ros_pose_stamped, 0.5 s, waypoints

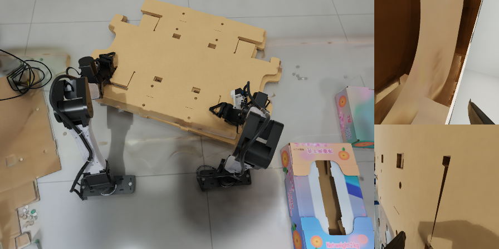R 270 -222 52, 48 63 -61, -9 -65 -75, 67. L 547 213 54, 85 -36 -37, 38 -5 92, 63. Camera -146 -32 1007, 36 -6 -93, -7 -100 4
right_pose: {position: {x: 0.2702, y: -0.2215, z: 0.0520}, orientation: {x: -0.886, y: 0.144, z: -0.205, w: 0.390}}
right_gripper: {position: 0.0669}
left_pose: {position: {x: 0.5473, y: 0.2131, z: 0.0543}, orientation: {x: 0.667, y: 0.491, z: 0.286, w: 0.482}}
left_gripper: {position: 0.0630}

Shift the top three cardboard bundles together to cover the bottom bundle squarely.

right_pose: {position: {x: 0.2539, y: -0.2196, z: 0.0399}, orientation: {x: -0.871, y: 0.208, z: -0.151, w: 0.420}}
right_gripper: {position: 0.0670}
left_pose: {position: {x: 0.5472, y: 0.2323, z: 0.0450}, orientation: {x: 0.727, y: 0.503, z: 0.284, w: 0.371}}
left_gripper: {position: 0.0628}
